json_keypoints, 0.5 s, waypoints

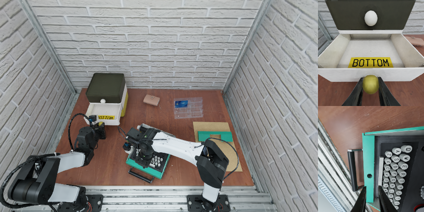R 165 8 100, -4 16 -99, 92 -38 -9, 20. L 376 271 109, 94 -2 -34, -2 -100 0, 29. Camera -124 -56 905, 63 -1 -78, 0 -100 1
{"right": {"points": [169.0, -10.5, 218.3, 146.1, 15.8, 101.7, 183.1, 0.6, 98.0]}, "left": {"points": [263.0, 274.0, 150.1, 375.2, 246.7, 109.2, 376.4, 295.5, 109.1]}}

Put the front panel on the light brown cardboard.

{"right": {"points": [169.3, -0.1, 185.2, 140.9, 16.1, 68.0, 177.8, 0.6, 63.8]}, "left": {"points": [234.5, 280.2, 156.9, 343.1, 234.3, 114.8, 350.6, 305.4, 117.4]}}
